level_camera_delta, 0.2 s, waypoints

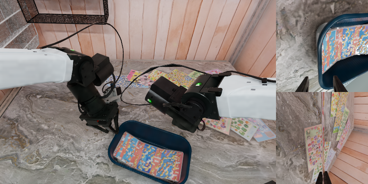R 183 394 331, 37 65 67, 29 -76 58, 2. L -67 436 274, 38 91 -15, 86 -41 -31, 34. Camera 534, 2 70 71, 100 -4 0

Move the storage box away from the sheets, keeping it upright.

R500501500500500501498 L510525500500498501499
